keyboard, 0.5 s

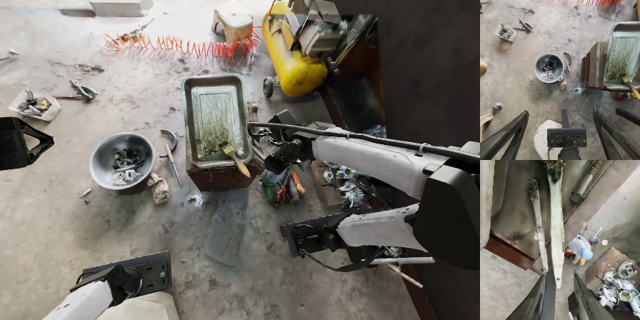R 176 583 201, -8 99 9, 72 0 70, 39. L -328 281 114, -7 88 48, 99 -1 16, 92. Camera 598, 10 94 34, 99 -10 0

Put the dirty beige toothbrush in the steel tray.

R> d1 x1
